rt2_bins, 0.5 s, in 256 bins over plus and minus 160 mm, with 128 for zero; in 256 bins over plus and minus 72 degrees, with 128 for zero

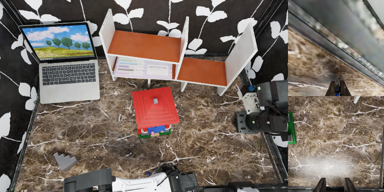R 231 -295 249, 37 0 -93, 1 -100 0, 29. L 75 -6 18, 17 15 -97, -68 74 -1, 9. Camera 22 40 818, 49 -2 -87, -3 -100 1

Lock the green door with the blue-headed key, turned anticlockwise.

0 128 128 128 128 128 128 178 136 164 195 122 133 169 255
